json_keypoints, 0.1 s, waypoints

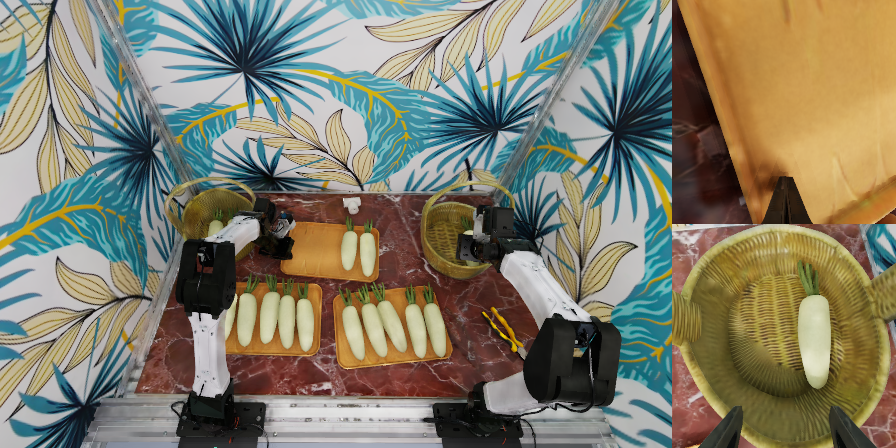R 400 -346 147, 58 -10 -80, -15 -99 2, 61. L 450 184 17, 15 -40 -90, -33 -88 34, 0. Camera -100 37 889, 62 0 -79, 0 -100 1
{"right": {"points": [329.4, -334.0, 243.3, 405.5, -306.1, 146.0, 393.6, -386.4, 147.5]}, "left": {"points": [432.5, 232.8, 125.7, 446.8, 175.5, 20.7, 453.4, 193.1, 13.9]}}

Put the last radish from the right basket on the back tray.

{"right": {"points": [322.9, -377.5, 245.3, 407.6, -350.3, 154.9, 394.1, -430.7, 154.9]}, "left": {"points": [423.3, 236.0, 103.8, 432.1, 182.8, -3.8, 438.2, 200.7, -10.4]}}
